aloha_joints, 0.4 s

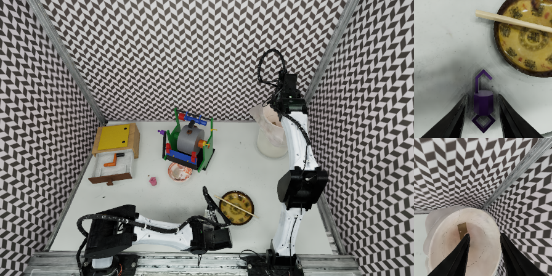R joints -2 116 128 -44 23 -16, 556 -392 337, 75 -43 -50, -21 -88 43, 50. L joints -83 111 66 -32 -29 -65, 130 -63 17, 49 -13 -86, -24 -97 1, 52. Camera -103 -68 887, 63 2 -78, 1 -100 -1
[-1.444, 1.943, 1.159, -0.563, -0.500, -1.140, 0.54, -0.042, 2.030, 2.236, -0.762, 0.409, -0.273, 0.53]

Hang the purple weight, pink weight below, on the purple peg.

[-1.444, 1.939, 1.157, -0.562, -0.493, -1.130, 0.10, -0.042, 2.030, 2.236, -0.762, 0.409, -0.273, 0.54]
